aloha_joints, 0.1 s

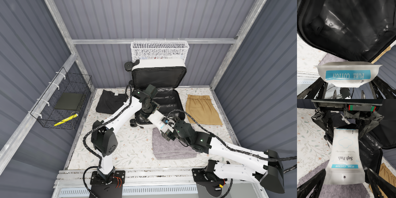R joints 57 64 44 -15 20 -12, 240 -50 197, 72 46 -52, 67 -65 36, 93. L joints -37 107 104 -69 9 -83, 321 31 190, 16 -31 -94, 67 -66 34, 84. Camera -120 72 882, 64 -2 -77, -3 -100 1
[-0.642, 1.866, 1.819, -1.200, 0.159, -1.441, 0.91, 0.990, 1.113, 0.775, -0.259, 0.357, -0.214, 1.00]

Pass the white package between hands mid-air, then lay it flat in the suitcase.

[-0.642, 1.866, 1.819, -1.199, 0.158, -1.439, 0.84, 0.999, 1.110, 0.803, -0.275, 0.368, -0.211, 1.00]
